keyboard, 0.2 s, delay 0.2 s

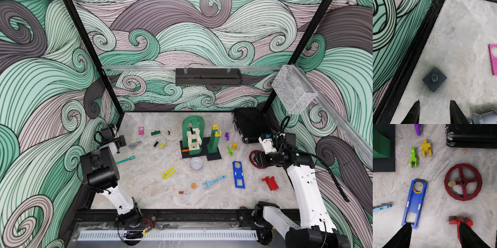R 377 697 363, -6 88 47, 99 0 14, 60. L -431 818 549, -23 71 67, 95 0 33, 37. Camera 887, 0 76 64, 100 0 0

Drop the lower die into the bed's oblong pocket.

L> a1 f4 w4
